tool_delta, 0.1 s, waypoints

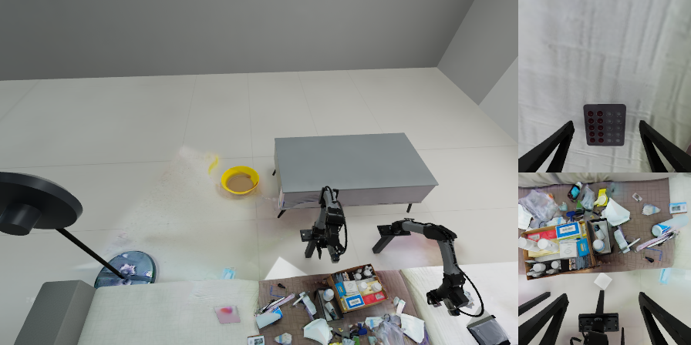R 370 1291 509, 3 88 -47, -100 1 -5, 93. L 1037 1592 363, 5 98 -18, -97 0 -24, 86. Camera 1601, 0 76 65, 100 0 0

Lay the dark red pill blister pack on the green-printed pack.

R500500500500500500501 L501499504501499499495
